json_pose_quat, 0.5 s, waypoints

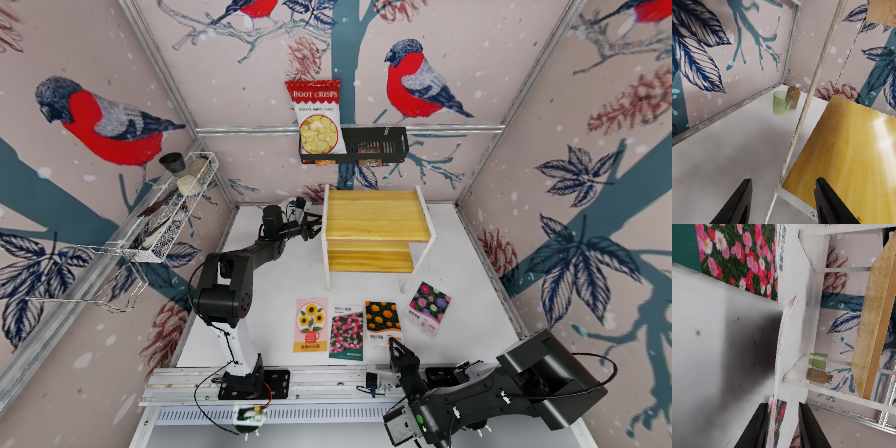R 89 -104 68, 90 24 -37, 36 7 93, 20. L 475 112 194, 42 -90 -10, -88 -43 21, 44. Camera -52 63 796, 65 0 -76, -1 -100 0
{"right": {"position": [0.089, -0.104, 0.068], "rotation": [0.336, 0.512, 0.650, 0.450], "gripper": 0.020}, "left": {"position": [0.475, 0.112, 0.194], "rotation": [0.418, 0.665, -0.332, 0.522], "gripper": 0.044}}

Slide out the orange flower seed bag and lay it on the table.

{"right": {"position": [0.083, -0.116, 0.061], "rotation": [0.269, 0.553, 0.715, 0.334], "gripper": 0.062}, "left": {"position": [0.466, 0.123, 0.230], "rotation": [0.402, 0.622, -0.366, 0.564], "gripper": 0.045}}
